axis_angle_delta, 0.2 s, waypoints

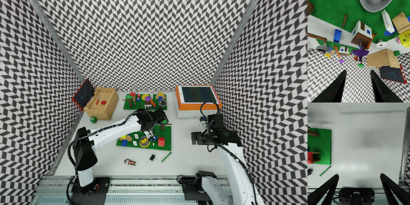R 208 -321 155, 35 0 -94, 0 -100 0, 90. L 319 20 172, 59 24 -77, -41 91 -3, 51. Camera -47 -54 795, 64 1 -77, 0 -100 -1

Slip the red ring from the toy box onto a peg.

right position: 0.0 0.0 0.0; gripper: 9.0
left position: -2.0 1.6 2.0; rotation: -0.71 0.29 0.64 10.5; gripper: 5.2
